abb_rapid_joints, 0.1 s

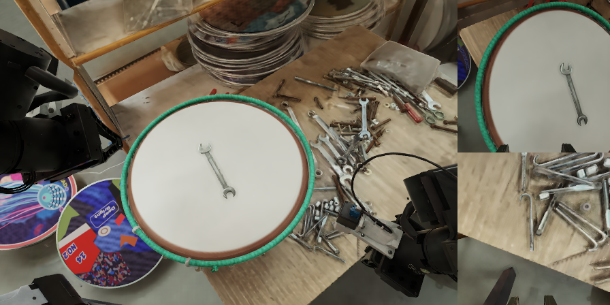R joints 22 59 36 -51 -16 -43, 167 -194 83, 15 35 -92, 92 -40 -1, 18. L joints -33 60 84 -79 -9 -51, 203 208 307, 55 -17 -82, 24 -90 35, 37. Camera -8 -26 655, 53 15 -84, 15 -98 -8
T_ROB_R: MoveAbsJ [21.8,59.2,36.1,-50.9,-15.7,-42.6], vmax, fine, tool0;
T_ROB_R: g_MoveTo 18.4;
T_ROB_L: MoveAbsJ [-33.3,60.2,83.9,-79.3,-9.0,-51.0], vmax, fine, tool0;
T_ROB_L: g_MoveTo 36.7;

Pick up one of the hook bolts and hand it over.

T_ROB_R: MoveAbsJ [23.0,60.5,34.9,-48.3,-15.2,-41.3], vmax, fine, tool0;
T_ROB_R: g_MoveTo 17.6;
T_ROB_L: g_MoveTo 36.4;
